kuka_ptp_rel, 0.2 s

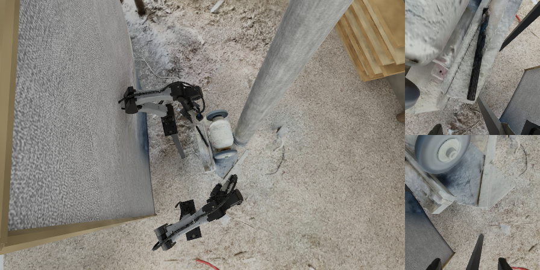R joints 14 62 68 -71 -22 -25, 210 -192 1464, 28 45 -85, 71 -69 -13, 45. L joints -3 51 46 -70 28 57, 157 222 1386, 21 -48 -85, -90 -44 3, 45. Camera 85 -245 2701, 7 27 -96, 97 -24 0

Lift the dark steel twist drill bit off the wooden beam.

R: PTP_REL {A1 1.16, A2 -0.21, A3 -1.18, A4 1.07, A5 -0.87, A6 -0.43}
R: GRIP(44.7)
L: PTP_REL {A1 -0.98, A2 0.32, A3 -2.56, A4 2.49, A5 0.83, A6 1.82}
L: GRIP(44.6)
